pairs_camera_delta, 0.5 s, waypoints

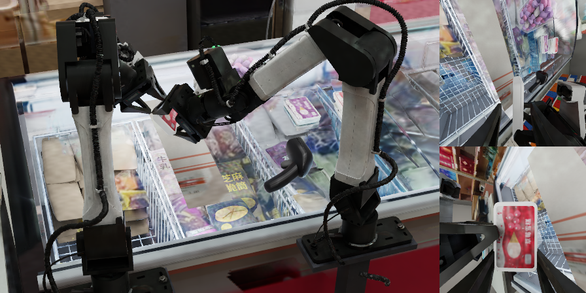R -108 -54 1486, -69 19 70, 62 66 43, 60. L -135 -91 1507, 60 44 67, 78 -50 -37, 44. Camera 1351, 0 -82 -58

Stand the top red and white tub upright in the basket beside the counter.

R: position x=+1 y=+1 z=+0 rotation rx=-0.2 ry=+0.1 rz=-0.2 grip=-2 | L: position x=+6 y=+0 z=+6 rotation rx=+2.1 ry=-0.7 rz=+0.6 grip=-1
